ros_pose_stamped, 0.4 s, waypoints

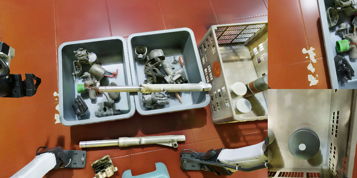R 297 -548 244, 29 -1 -96, 15 -99 6, 68. L 264 353 290, 47 -1 -89, -1 -100 0, 91. Camera 102 -10 784, 27 2 -96, 2 -100 -1
right_pose: {position: {x: 0.2969, y: -0.5479, z: 0.2439}, orientation: {x: 0.986, y: 0.078, z: 0.144, w: 0.017}}
right_gripper: {position: 0.0682}
left_pose: {position: {x: 0.2643, y: 0.3525, z: 0.2898}, orientation: {x: 0.971, y: -0.005, z: 0.240, w: 0.002}}
left_gripper: {position: 0.0911}

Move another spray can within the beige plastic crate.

right_pose: {position: {x: 0.3019, y: -0.5428, z: 0.2239}, orientation: {x: 0.986, y: 0.078, z: 0.144, w: 0.017}}
right_gripper: {position: 0.0899}
left_pose: {position: {x: 0.2676, y: 0.3516, z: 0.2952}, orientation: {x: 0.969, y: -0.010, z: 0.247, w: 0.004}}
left_gripper: {position: 0.0913}
